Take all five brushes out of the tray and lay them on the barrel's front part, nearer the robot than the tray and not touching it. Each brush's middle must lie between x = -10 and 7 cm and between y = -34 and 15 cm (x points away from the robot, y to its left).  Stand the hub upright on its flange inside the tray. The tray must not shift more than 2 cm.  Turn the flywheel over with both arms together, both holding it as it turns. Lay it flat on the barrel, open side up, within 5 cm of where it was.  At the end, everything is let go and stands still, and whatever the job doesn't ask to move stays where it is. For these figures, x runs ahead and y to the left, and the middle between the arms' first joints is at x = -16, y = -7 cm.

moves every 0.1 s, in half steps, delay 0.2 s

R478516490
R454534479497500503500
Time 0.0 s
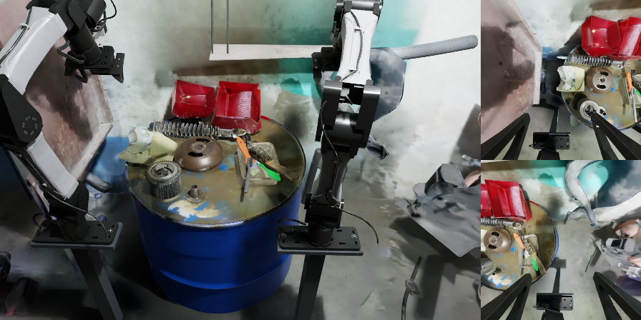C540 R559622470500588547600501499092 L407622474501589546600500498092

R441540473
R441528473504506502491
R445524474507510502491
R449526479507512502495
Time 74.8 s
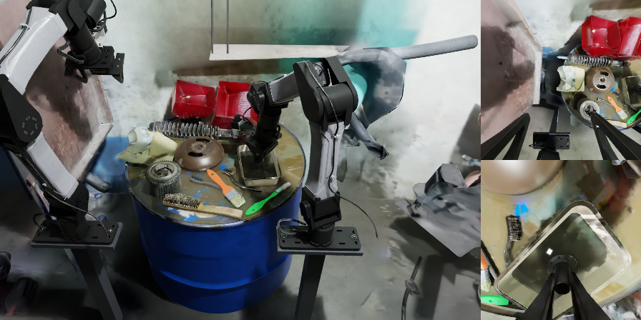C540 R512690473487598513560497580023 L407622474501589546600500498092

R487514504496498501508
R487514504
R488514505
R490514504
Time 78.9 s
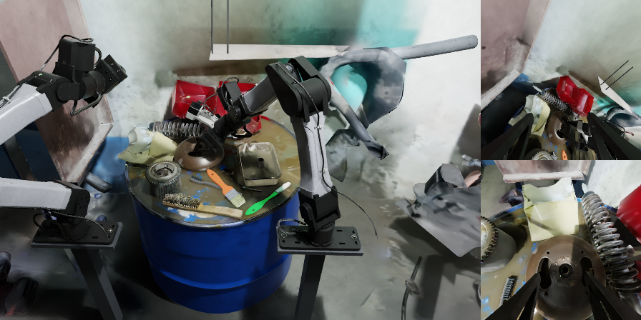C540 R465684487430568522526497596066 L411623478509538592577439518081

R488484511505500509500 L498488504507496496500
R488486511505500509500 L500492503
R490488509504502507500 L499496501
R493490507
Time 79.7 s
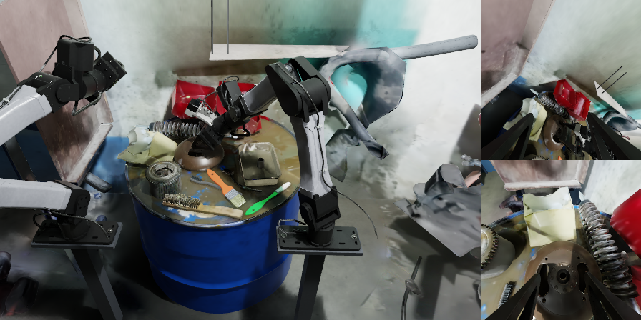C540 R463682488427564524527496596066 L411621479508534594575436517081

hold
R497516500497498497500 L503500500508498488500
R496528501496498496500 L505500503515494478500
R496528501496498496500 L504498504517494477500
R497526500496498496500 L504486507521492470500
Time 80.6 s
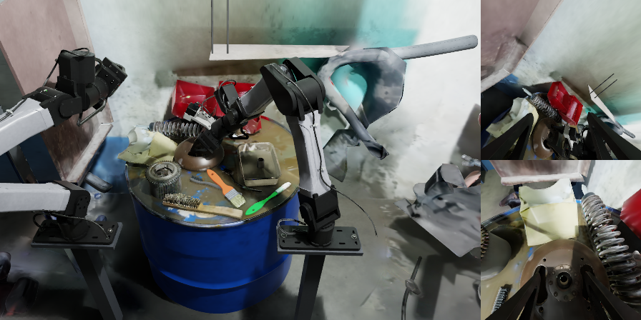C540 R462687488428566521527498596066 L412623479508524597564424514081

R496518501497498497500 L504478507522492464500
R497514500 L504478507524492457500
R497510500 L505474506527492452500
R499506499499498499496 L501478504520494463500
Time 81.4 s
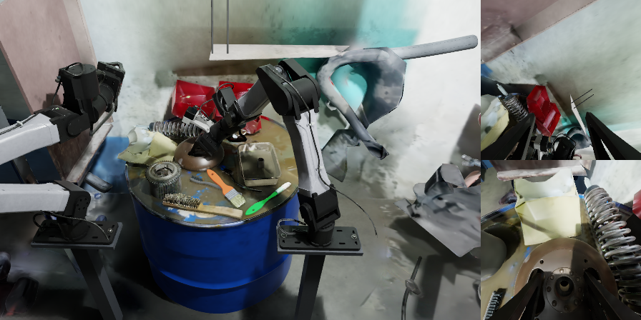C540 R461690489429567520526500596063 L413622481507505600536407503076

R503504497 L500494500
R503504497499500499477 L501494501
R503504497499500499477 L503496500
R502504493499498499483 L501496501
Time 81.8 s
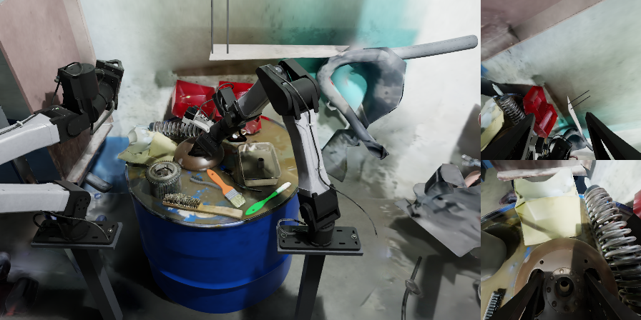C540 R461691489429567520526500596060 L413621481506504600534406501076

R500504494499498499483
R500504494499498499483
R500504494
R500504494
R500504494
R500504494
R502502496
R502502496 L501496499
R502504496 L501496499
R502502496 L501496499
R502502496
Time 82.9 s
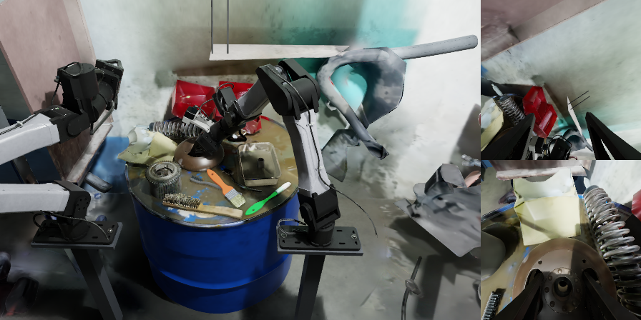C540 R461691489429567520526499597058 L413620481506503600534406501076

R502504496
R502504496
R502504496
R502502496
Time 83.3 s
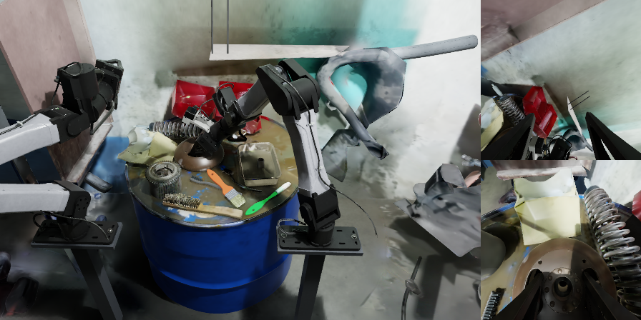C540 R461691489429567520526499597058 L413620481506503600534406501076

R502504496
R490476507505500506490 L503500500505498490500
R479448516513498515490 L505500503510498478500
R472434523517496519490 L503500503511496471500
R466404528523494525490 L501508504512494465494
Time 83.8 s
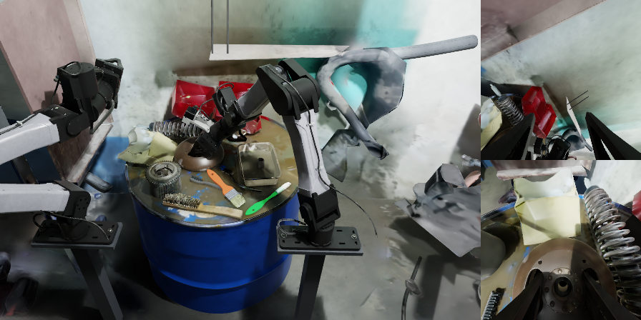C540 R461691489429567520526499597058 L413619481507502600532405499076

R459376532530492530490 L500520506510494464494
R454356536534492534490 L498524507509494465500
R454358536534492534490 L494524505506494473500
R456358537534492534490 L493518501504494483500
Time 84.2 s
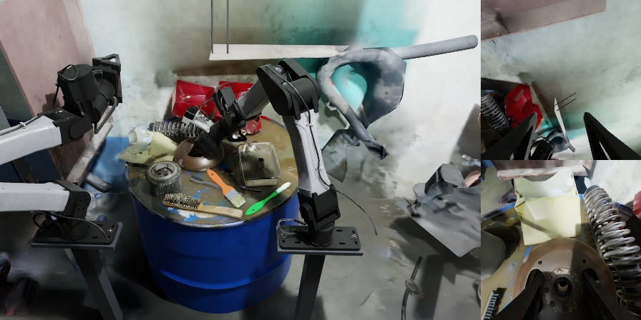C540 R461691489429568519525499597058 L415616481507492599516402491071

R456358537534492534490 L493518501500494492500
R456358537534492534490 L494524500497494497500
R454358539535492536490 L496530501496494498500
R454358539535494536490 L496532501494494500500
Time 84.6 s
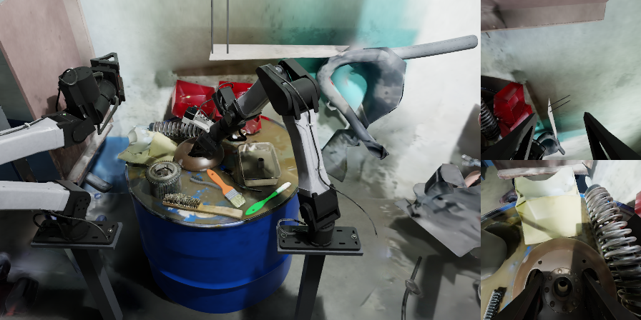C540 R461691489429568518525500597058 L415615481506488599507401487071

R455360540536494535490 L494528503494494500500
R455362540536494535490 L494518503
R458364543538494533490 L497508500
R459366547539496535490 L500504500
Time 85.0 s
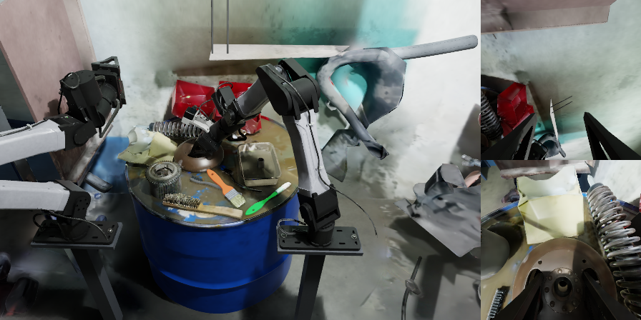C540 R461691488429569516524502597058 L414618481504490599507401489071

R463370552541500533490
R470350551541502531490 L503502503505502488500
R476342545537502526490 L505502503510502475500
R479362540530502521490 L505500503510500472500
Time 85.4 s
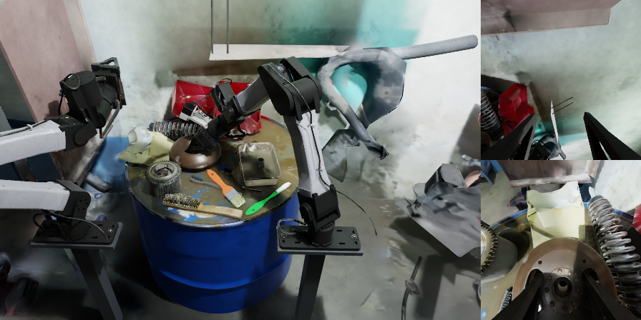C540 R459684488426565516522501598058 L414618481503490599506401489071

R489374529522506515490 L504490502513500467500
R497392524514514512490 L501480501516500461500
R505416520508516506490 L499482501515500463500
R513416521503524503490 L500482500517502456494
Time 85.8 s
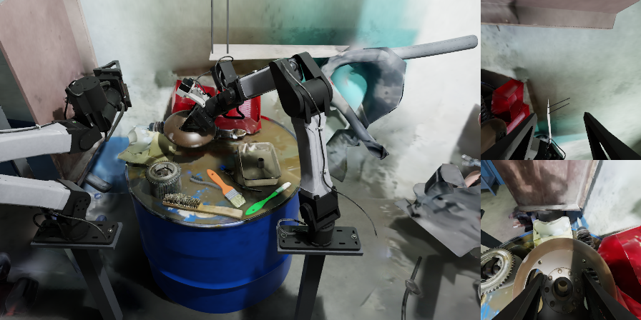C540 R456664490421558521522495597058 L415621483501487599495401487071

R520410525501528499490 L503482500520502450494
R515422532508526500490 L503486500515502463500
R522414537510530499490 L499482499516502458500
R530408540509534498490 L497478497520502453500
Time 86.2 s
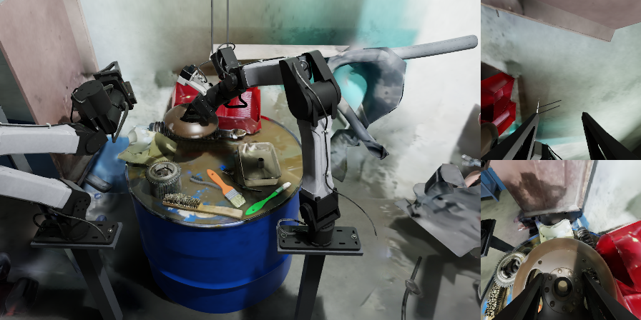C540 R459655487423561520528503596058 L416621484498482598476405482065

R525430542510530496490 L499484499515502463500
R533426543510532496490 L500488500513504461500
R542424543509534498490 L499484499516504458500
R539438546509532498490 L501486499515504463500
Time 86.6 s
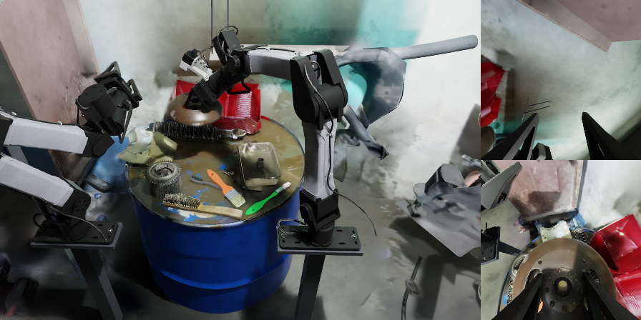C540 R462644486427564523536507593058 L417620484494476597459412476065

R547430549510532496490 L503492500515504463495
R556424557511536498490 L500488497515504460495
R556430560513534496490 L500490500515504463500
R562430560514536498490 L530492500508512476500
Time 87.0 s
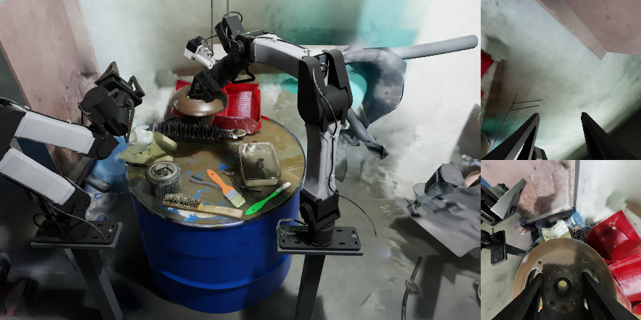C540 R466637484430567525542511590058 L417620485491472596446421471063

R565434557513534496490 L559494503504518486500
R566440556512534495490 L582494504500522494500
R571444558510534493490 L592488509500522497500
R576448558510534493490 L591480512503520497500
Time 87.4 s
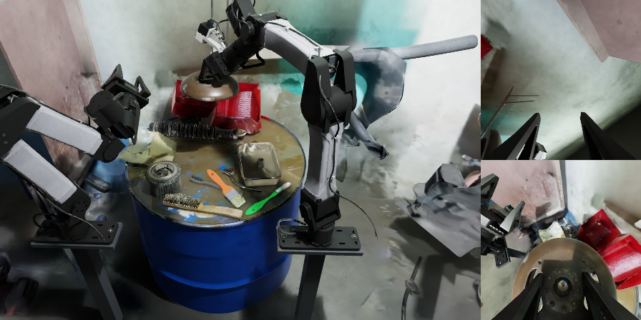C540 R475625486433568531552513584058 L423622485493471595434430473061

R579452558509534495490 L591480512501520499500
R583456560510534493490 L594484512501518499500
R586458560510534493490 L596484511501518499500
R583460560512532495490 L597486512501516499500
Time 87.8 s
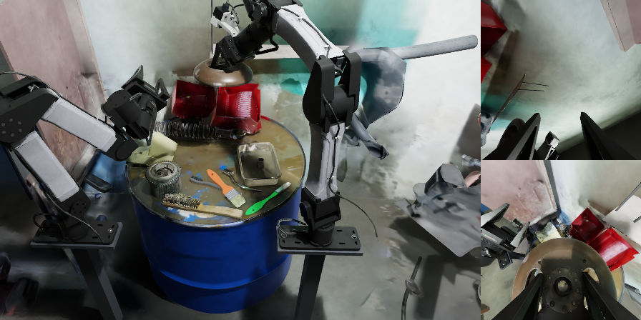C540 R485616487437569536561515578058 L437623486503472596432429482061

R587466561510530496490 L594486512502516496500
R589472563509528495490 L594484512502514496500
R587476561507526496490 L594484512503514495500
R583484562506522495490 L594486512503512495500
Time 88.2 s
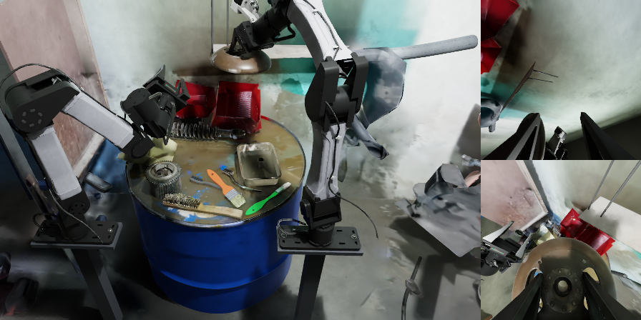C540 R498607489442569543570515570058 L452623487512473596431428488061

R579496567504518496490 L596486511503512495500
R577508571502516496490 L596486511505512493500
R551528575499512493490 L596484511505512490500
R526544579496506493490 L596486511505510490500
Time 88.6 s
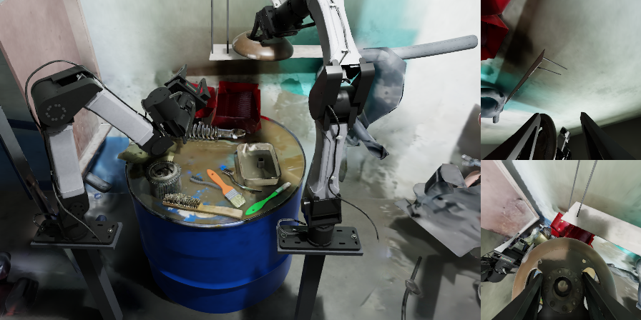C540 R513598488447566552578514561058 L467623488517472595429430492061

R505556584496502493490 L596486511505510490500
R500558586496500493490 L594486509506510489500
R501556591496502493490 L596486511506510486500
R501556594498502491490 L596488511508508485500
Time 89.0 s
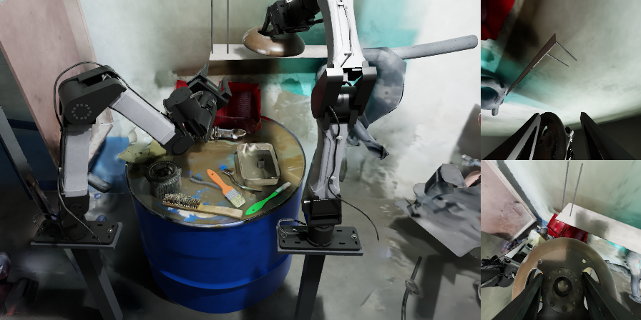C540 R518595487449566555580514558058 L481623490521470593426433495061

R502552589499502493490 L597484509508508482500
R503538578503502495490 L596484508510508481500
R504518561507504496490 L593482508510508478500
R503504543510504496490 L565488506506506486500
